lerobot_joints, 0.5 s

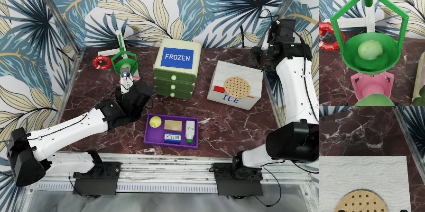R joints -6 85 91 -56 7 9, 388 -369 287, 60 -19 -77, -30 -95 -1, 50. L joints -53 69 52 -24 -59 -35, 296 155 253, 91 21 -36, 21 -98 -3, 41. Camera -127 11 844, 48 3 -88, 1 -100 -2
{"right_j1.pos": -6.3, "right_j2.pos": 84.8, "right_j3.pos": 90.9, "right_j4.pos": -56.1, "right_j5.pos": 6.5, "right_j6.pos": 8.9, "right_grip.pos": 56, "left_j1.pos": -52.6, "left_j2.pos": 68.7, "left_j3.pos": 52.1, "left_j4.pos": -24.4, "left_j5.pos": -59.5, "left_j6.pos": -35.5, "left_grip.pos": 46}

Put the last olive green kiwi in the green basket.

{"right_j1.pos": -6.3, "right_j2.pos": 84.8, "right_j3.pos": 90.9, "right_j4.pos": -56.1, "right_j5.pos": 6.5, "right_j6.pos": 8.9, "right_grip.pos": 56, "left_j1.pos": -52.5, "left_j2.pos": 68.9, "left_j3.pos": 52.5, "left_j4.pos": -23.2, "left_j5.pos": -61.0, "left_j6.pos": -36.2, "left_grip.pos": 43}
